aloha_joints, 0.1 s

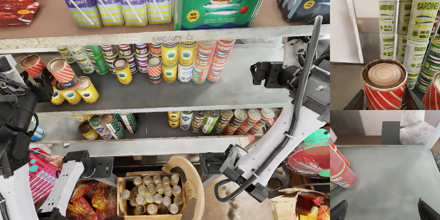R joints -42 59 103 -87 -34 -25, 191 -355 429, 83 1 -55, 0 -100 -3, 92. L joints 4 31 68 -43 -1 0, 193 330 443, 99 9 -9, 9 -100 1, 52. Camera -165 -45 839, 48 1 -88, -3 -100 -2
[0.076, 0.546, 1.194, -0.747, -0.011, -0.001, 0.57, -0.734, 1.028, 1.804, -1.524, -0.595, -0.444, 1.00]

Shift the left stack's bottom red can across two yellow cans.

[-0.001, 0.528, 1.233, -0.759, -0.020, 0.000, 0.43, -0.734, 1.028, 1.804, -1.524, -0.595, -0.444, 1.00]
